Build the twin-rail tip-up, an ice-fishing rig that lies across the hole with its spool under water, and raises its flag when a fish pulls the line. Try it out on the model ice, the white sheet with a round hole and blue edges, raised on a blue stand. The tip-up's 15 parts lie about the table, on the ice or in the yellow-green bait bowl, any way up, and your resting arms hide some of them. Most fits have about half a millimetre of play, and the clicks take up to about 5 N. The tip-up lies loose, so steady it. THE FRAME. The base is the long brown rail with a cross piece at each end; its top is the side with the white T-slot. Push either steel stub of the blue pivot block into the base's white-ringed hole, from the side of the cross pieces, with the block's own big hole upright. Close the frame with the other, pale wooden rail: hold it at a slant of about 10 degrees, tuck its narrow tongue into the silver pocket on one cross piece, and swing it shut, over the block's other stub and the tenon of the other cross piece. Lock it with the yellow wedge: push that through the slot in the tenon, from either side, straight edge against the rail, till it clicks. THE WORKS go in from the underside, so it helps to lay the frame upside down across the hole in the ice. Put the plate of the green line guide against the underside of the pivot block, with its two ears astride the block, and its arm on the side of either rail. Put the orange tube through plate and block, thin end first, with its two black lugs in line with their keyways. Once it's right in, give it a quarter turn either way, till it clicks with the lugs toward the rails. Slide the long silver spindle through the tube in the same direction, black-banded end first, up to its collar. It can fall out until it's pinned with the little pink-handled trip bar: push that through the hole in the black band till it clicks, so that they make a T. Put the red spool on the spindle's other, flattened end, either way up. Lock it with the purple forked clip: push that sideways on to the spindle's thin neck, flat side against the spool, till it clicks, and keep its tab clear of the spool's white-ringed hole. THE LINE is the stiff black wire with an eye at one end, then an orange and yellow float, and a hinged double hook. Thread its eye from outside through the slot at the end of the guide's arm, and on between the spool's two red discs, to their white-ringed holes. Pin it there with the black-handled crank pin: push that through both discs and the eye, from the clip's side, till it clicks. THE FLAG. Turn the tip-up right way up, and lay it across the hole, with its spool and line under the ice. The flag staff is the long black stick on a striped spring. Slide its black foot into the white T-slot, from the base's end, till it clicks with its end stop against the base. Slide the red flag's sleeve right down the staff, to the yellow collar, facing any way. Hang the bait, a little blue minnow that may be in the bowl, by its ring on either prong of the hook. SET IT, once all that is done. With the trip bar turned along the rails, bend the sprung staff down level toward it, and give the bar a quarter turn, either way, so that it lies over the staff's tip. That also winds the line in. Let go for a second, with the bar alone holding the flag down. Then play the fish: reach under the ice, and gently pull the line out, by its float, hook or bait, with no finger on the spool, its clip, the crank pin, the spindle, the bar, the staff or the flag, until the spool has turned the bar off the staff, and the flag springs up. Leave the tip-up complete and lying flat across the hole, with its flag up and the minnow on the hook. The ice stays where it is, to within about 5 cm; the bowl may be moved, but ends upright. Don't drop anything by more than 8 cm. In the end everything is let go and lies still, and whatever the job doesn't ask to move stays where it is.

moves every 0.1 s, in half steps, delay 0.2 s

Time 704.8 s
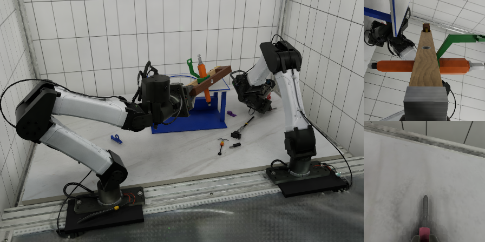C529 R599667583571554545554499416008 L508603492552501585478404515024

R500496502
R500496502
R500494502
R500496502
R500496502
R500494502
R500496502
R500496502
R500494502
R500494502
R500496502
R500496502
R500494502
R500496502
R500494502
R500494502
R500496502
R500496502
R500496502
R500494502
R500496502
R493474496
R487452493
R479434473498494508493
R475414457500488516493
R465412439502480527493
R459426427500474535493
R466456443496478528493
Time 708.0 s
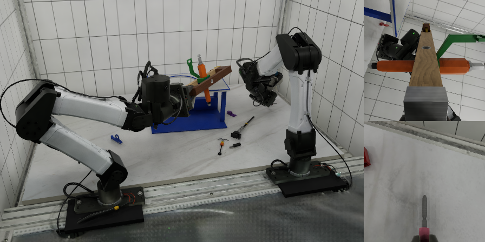C529 R594655567552569550563508423008 L508603492552501585478404515024

R445458432495462542493
R444466428491462541493
R445472426489460541493
R444474422489460541493
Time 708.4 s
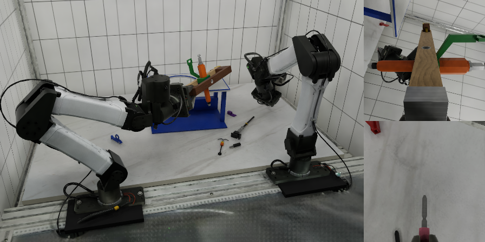C529 R589649558531577555571520432008 L508603492552501585478404515024

R445476418491460541493
R445476418491460541493
R442476419491460541493
R441476423489458541493
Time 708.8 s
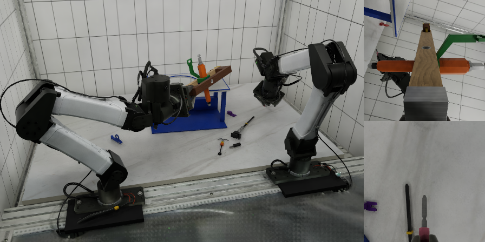C529 R581644545502583555576535445008 L508603492552501585478404515024

R439476423489458541493
R439474423488458542493
R440470421490458543493
R440466421492458543493
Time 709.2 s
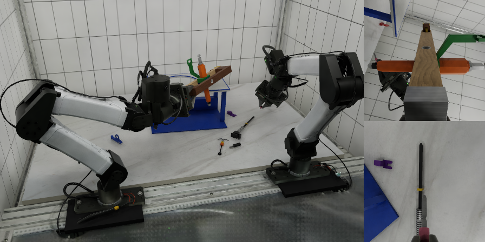C529 R575641536480584551576546454008 L508603492552501585478404515024

R436462420494458544493
R434460418496458546493
R434460420496458546493
R434458422498458547493
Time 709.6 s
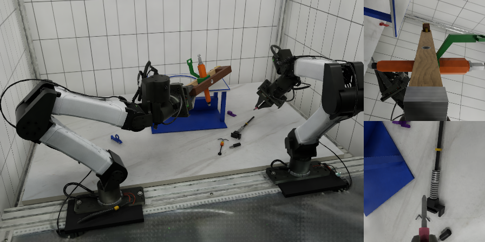C529 R568635525453578541571561464008 L508603492552501585478404515024

R433458423497458549493
R433456425497458549493
R437454426497458549493
R439450427497458549493
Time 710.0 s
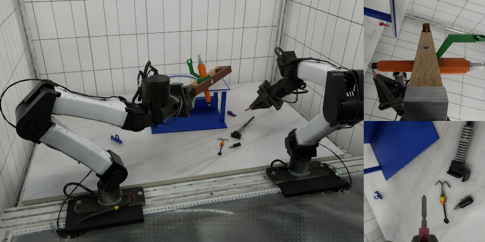C529 R560631516432567529561574472008 L508603492552501585478404515024

R442446428497460551493
R444442430499460551493
R445440436499462551493
R443438444501462551493
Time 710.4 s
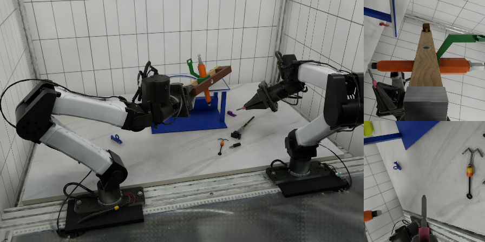C529 R553626508416553516548584477007 L508603492552501585478404515024

R450444458502468546493
R459448470504474538493
R468454478505478532493
R473458482506482526493
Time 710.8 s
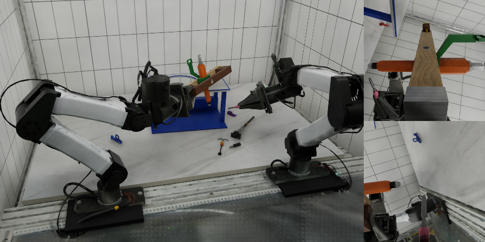C529 R547623502408538503537591479007 L508603492552501585478404515024

R478464481505482524493
R478466481505482522493
R478466479503482521493
R484470480504484517493
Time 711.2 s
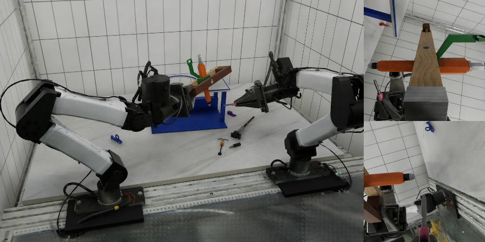C529 R543619501404529498529594480007 L508603492552501585478404515024

R489474483505488513493
R493478486506490512493
R493480486506490510493
R493482486506490510493
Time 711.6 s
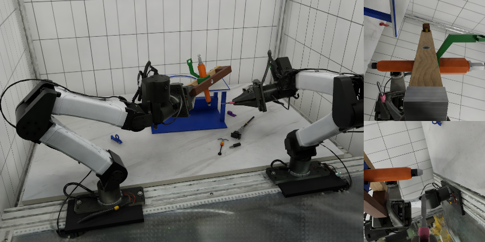C529 R542618501403526495526595481007 L508603492552501585478404515024

R495482485506490510493
R495482485506490510493
R495482485506490510493
R495484485506492508493
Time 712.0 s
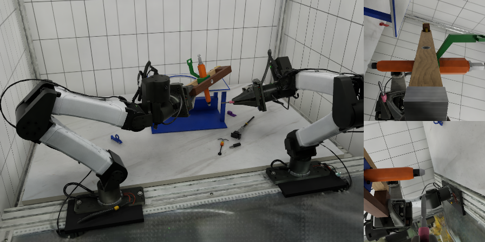C529 R542618501403525495526595481008 L508603492552501585478404515024

R495482485506492508493
R495484485506492508493
R495486487506492508493
R495486487506492508493
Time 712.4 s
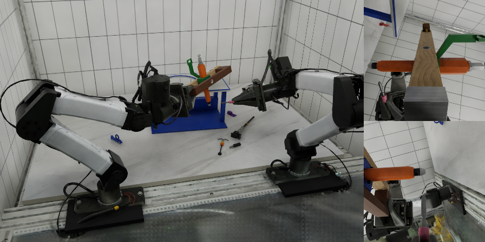C529 R542618501403525495526595481008 L508603492552501585478404515024

R495486487506492508493
R495486487506490508493
R495486487506490508493
R495484485506490508493
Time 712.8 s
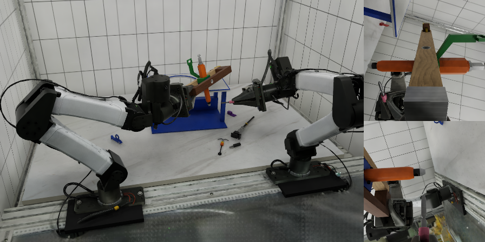C529 R542618501403525495525595481008 L508603492552501585478404515024

R495482485508492508493
R495482485508490508493
R495484485506490508493
R495484485506492508493
R495482485508492508493
R495484485506490508493
R497486487506490508493
R497484485506490508493
R497482485508492508493
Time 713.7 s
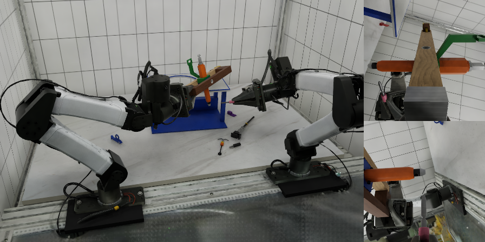C529 R542618501403525495525595481008 L508603492552501585478404515024

R497482485508492508493
R497482485506492508493
R497482485506492508493
R497484485506492508493
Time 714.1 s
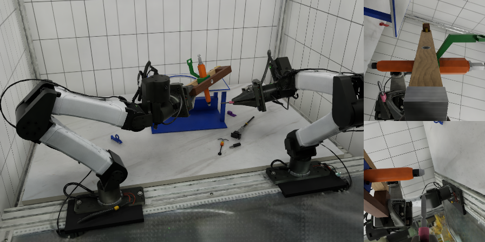C529 R542618501403525494525595480008 L508603492552501585478404515024

R497484485506492508493
R497482485506492508493
R497484485506492508493
R497484485506492508493
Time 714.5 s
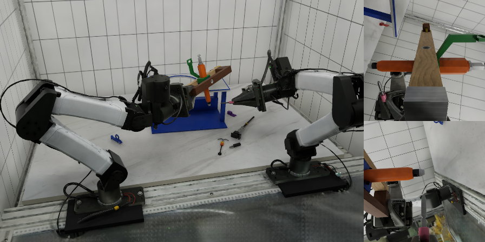C529 R542618501403525494525595480008 L508603492552501585478404515024

R497484485506492508493
R497484485506492508493
R497484485506492508493
R497484487506492508493
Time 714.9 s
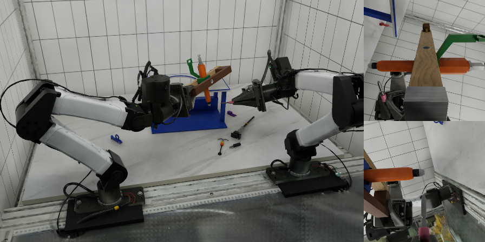C529 R541618501403525494525595481008 L508603492552501585478404515024

R496488489505494505493
R497492493503496503493
R498494498
R498496498
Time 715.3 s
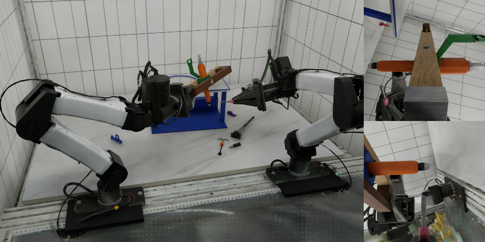C529 R541616499403522492524596482008 L508603492552501585478404515024

R498496498
R489498502504500501493
R483500504506502501493
R480502508506504501493
R486502515506508499493
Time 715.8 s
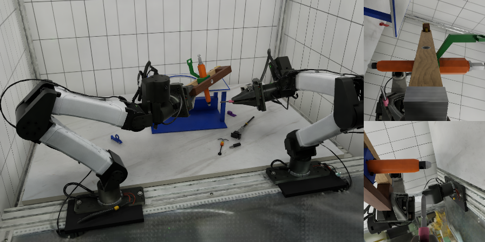C529 R540616498403522490523596483008 L508603492552501585478404515024

R485500521506512499493
R485500521506512499493
R482502518504512499493
R483500523506512499493
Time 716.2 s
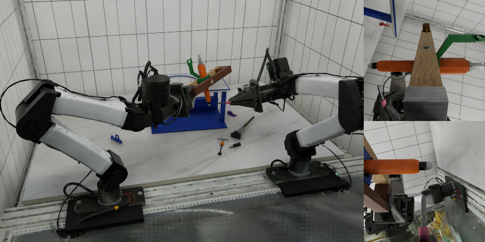C529 R538617498403521491523596484008 L508603492552501585478404515024

R487498522506512499493
R493498521504512499493
R496498518504510499493
R498500516502508498493
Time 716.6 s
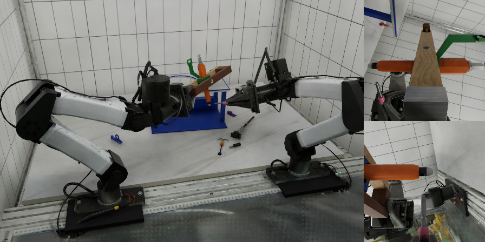C529 R536618499403521492522596485008 L508603492552501585478404515024

R497500512504506499493
R497500512502506498493
R499500512502506498493
R499500512502506498493
R499500512502506498493
R499500512502506498493
R499500512502506498493
R498500510502506498493
R498500508
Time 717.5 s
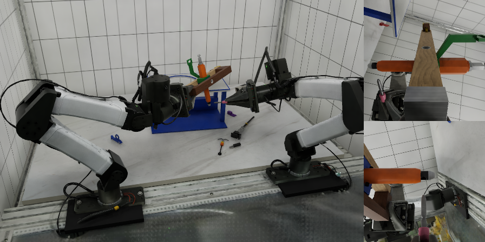C529 R536617500403522494522596485008 L508603492552501585478404515024

R499500506
hold
hold
hold
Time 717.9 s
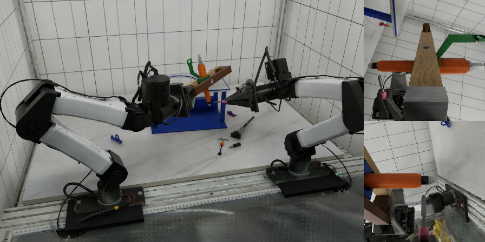C529 R536617501403522496522596485008 L508603492552501585478404515024

R493500503
R488502506
R486504507
R486504509
R490504508
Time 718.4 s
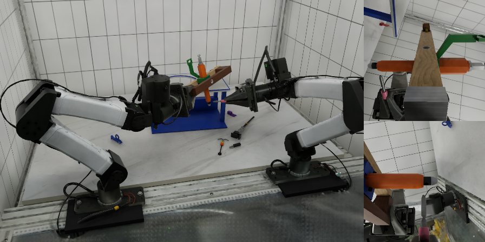C529 R534617501403522496522596486008 L508603492552501585478404515024

R495502505
hold
hold
hold
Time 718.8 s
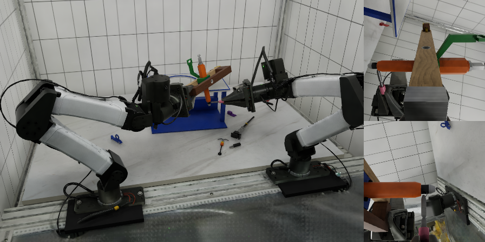C529 R533618502403522496523596485008 L508603492552501585478404515024

hold
hold
hold
hold
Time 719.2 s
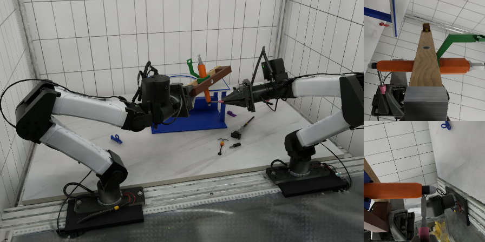C529 R533618502403522497523596485008 L508603492552501585478404515024

hold
R496500501500498502493
R491502504500496502493
R488504508498494502493
R493502505
R496496501
R498494498 L500496500
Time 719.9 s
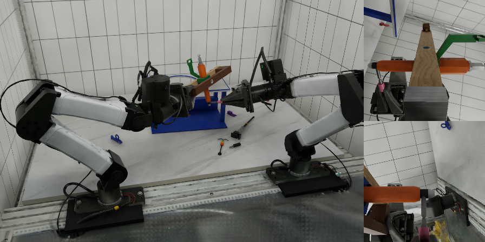C529 R532620503403522495523596484008 L508604492552502585479403515024

R500492498 L500494500
R500492498 L500494498
R498492498 L500494498
R498492498 L500496500
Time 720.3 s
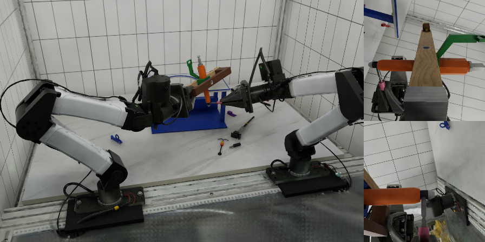C529 R532620503403522495523596484008 L508604492552502585479403515024

R500494498 L500494500
R500492498 L500494500
R500492498 L500494498
R498492498 L500494498
R500492498 L500494500
R500492498 L500494500
R498492498 L500494500
R498492498 L500494498
R500492498 L500494498
R500492498 L500494500
R498492498 L500494500
R498492498 L500494500
R500494498 L500494498
R500492498 L500496498
R498492498 L500494500
R498492498 L500494500
R500492498 L500494500
R500492498 L500496498
R502494502504494501493 L508488494502506492490
R505494507507492497493 L517480487501512486490
R504494511507494497493 L523472481502518482490
R504494511505498497493 L528466476501524476490
R500500510 L533462471502526474490
R495502515503504497493 L532458468502528472490
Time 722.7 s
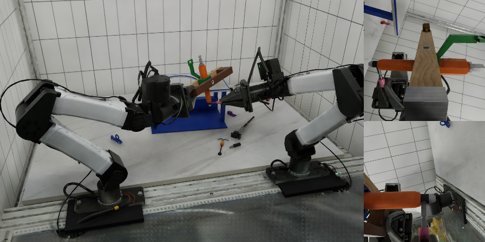C529 R531620504403523492524596487008 L510603491555501583477404516024

R490504518 L524462477501520476490
R487502520 L519462480503518478490
R485502521502506498493 L519462480503518478490
R485502523502506498493 L521460478503518478490
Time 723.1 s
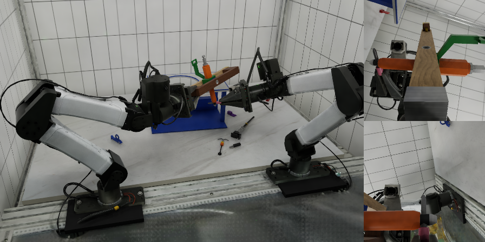C529 R531620504403522491523596488008 L511603490558501581476404518024

R484502527503508497493 L522462476503520478490
R484504527503510497493 L524460475503520478490
R484504527501510496493 L527460473503522478490
R483504531503512497493 L529460472503524476490
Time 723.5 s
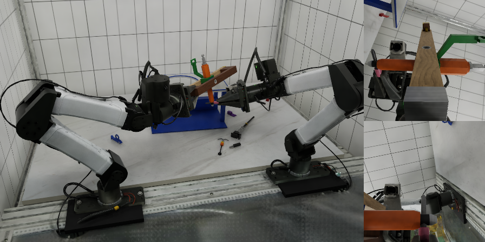C529 R529620504403522489523597488008 L510603490557501582476404517024

R487504530503512497493 L529460472503526476490
R491504529503512495493 L531460470503526476490
R497502524503512497493 L526466475504520482490
R497500522501510496493 L520474482503516486490
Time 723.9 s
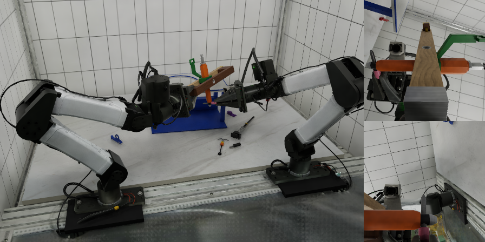C529 R527621504403521489523597488008 L509603491555501584476404517024

R498500520501510496493 L518476484503514488490
R498500518501508496493 L513480487504510493490
R498500518501508496493 L510484490503506495490
R498500516501506496493 L506488493503504497490
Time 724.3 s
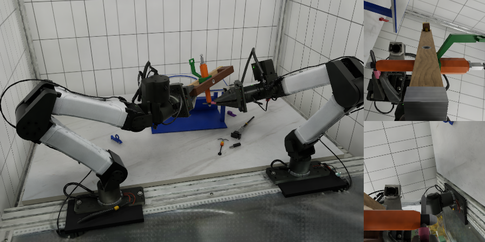C529 R527620504403521489523597487008 L509603491554501584476404516024

R499500514501506496493 L503490495502502498490
R499498514 L500494498502500500490
R499498512500504498493 L496498501502496502490
R498498510 L493500503503494505490
R498498508 L495500503502494502490
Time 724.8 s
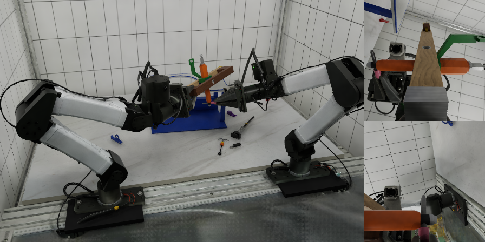C529 R527621505403522490523597487008 L509603491554501584477404516024

R498498508 L496498501
R498498508
R498498508
R499498506
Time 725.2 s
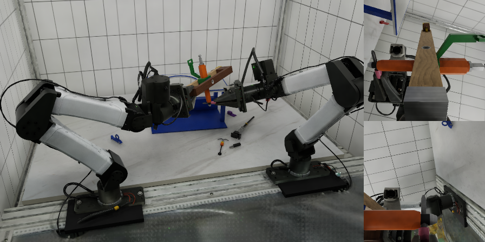C529 R527621505403522491523597488008 L509603491553501585478404515024

R499498506
R499498506
R499498506
R499498506
R499498506
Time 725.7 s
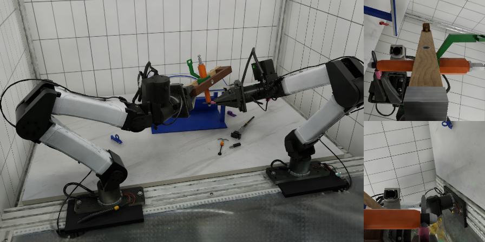C529 R527621505403522491523597488008 L508603491552501585478404515024

R499496506
R499496504
R502496502
hold
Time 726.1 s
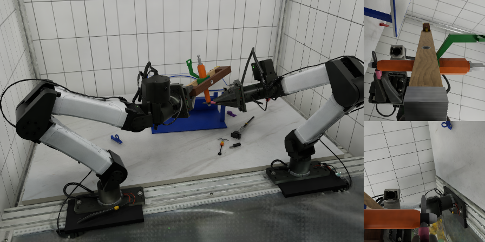C529 R527621506403522491523596488008 L508603491552501585478404515024

hold
hold
hold
hold
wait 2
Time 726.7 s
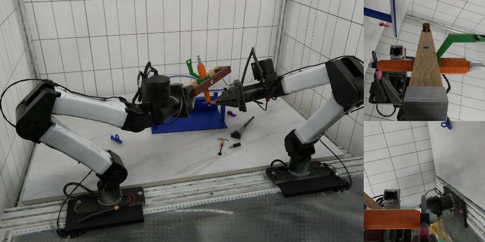C529 R527621506403523491524596487008 L508603491552501585478404515024

hold
R500498500502500500518
R500498500502500500518
R500498500502500500514
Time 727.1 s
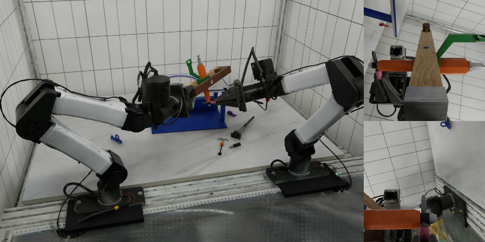C529 R527621506403523491524596486010 L508603491552501585478404515024

hold
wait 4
R514494501
R526492502
R525492499
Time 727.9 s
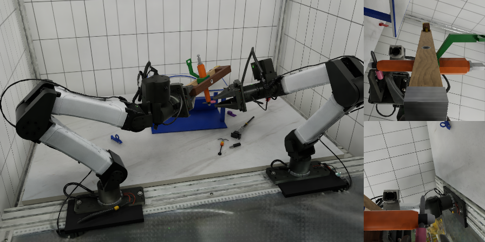C529 R527621506403523491524596487024 L508603491552501585478404515024

R524496493498494502500
R523498489494492501500
R523498489494492501500
R522498486496492501500
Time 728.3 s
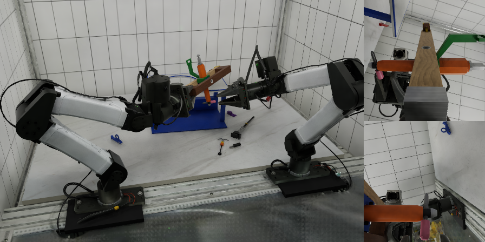C529 R531619508403523494524596488024 L508603491552501585478404515024

R520498484496492501500
R520498486496492501500
R520496486496492501500
R516496485495492503500
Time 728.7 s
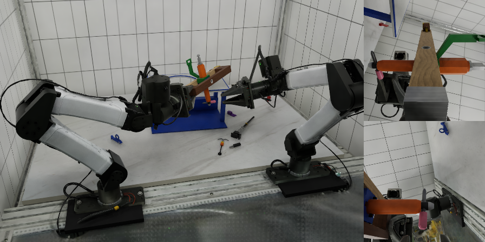C529 R534619508403524494525596488024 L508603491552501585478404515024

R512500484495492503500
R505502485495492503500
R503500486495494503500
R501498488495494503500
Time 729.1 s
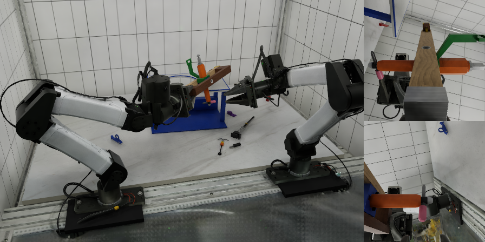C529 R536619508403524493525596488024 L508603491552501585478404515024

R500496490495494503500
R500496490495494503500
R500496490495494503500
R500498490495496503500
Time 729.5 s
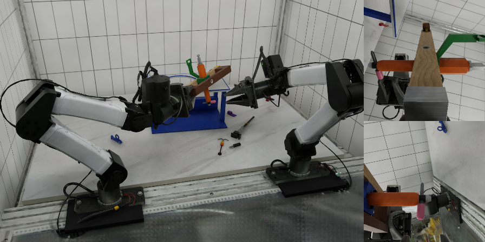C529 R536619508403525493525596488024 L508603491552501585478404515024

R500500490495496503500
R500500490495496503500
R500500492495496503500
R500500492493496503500
R500500492493496503500
R500500492495496503500
R500500492495496503500
R500500492493496503500
R500500492495496503500
R500500492495496503500
R500500492495496503500
R500500492495496503500
R500500492493496503500
R500500492495496503500
R499502494495496503500
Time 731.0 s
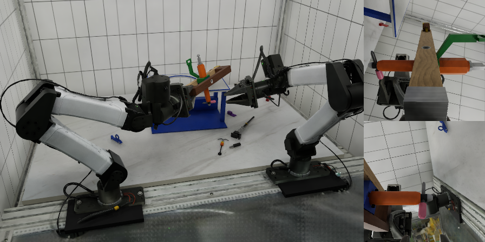C529 R536618507403524492525596489024 L508603491552501585478404515024

R501502494495498503500
R501504496
R501504496
R501504496
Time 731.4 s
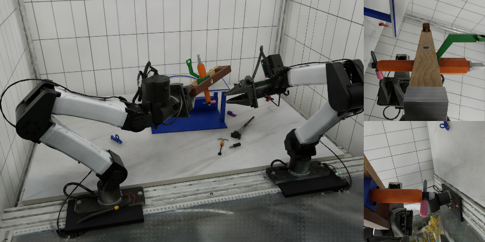C529 R536618507403523491524596489024 L508603491552501585478404515024

R505508497496498499500
R509510498498496498500 L500502502
R513514497501492494506 L500502500
R515514497504490493506 L502500500
R518516494504488493509
R521518488504486491506
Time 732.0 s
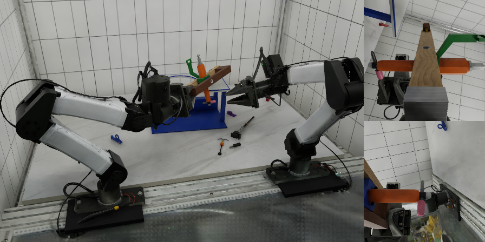C529 R537618508404525491526596490028 L508603491552501585478404515024

R523520487504484491508
R524520485506484491505
R527522481506482491508
R530522478507482489506
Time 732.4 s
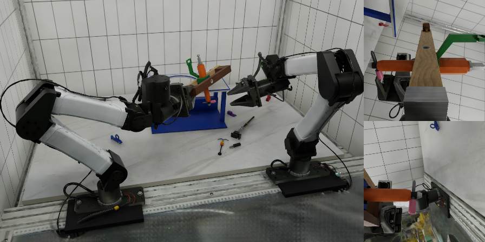C529 R541620510406531487532595497039 L508603491552501585478404515024

R533522481507482487508
R535526479510480484505
R542530479513476480508
R548534478514474476506
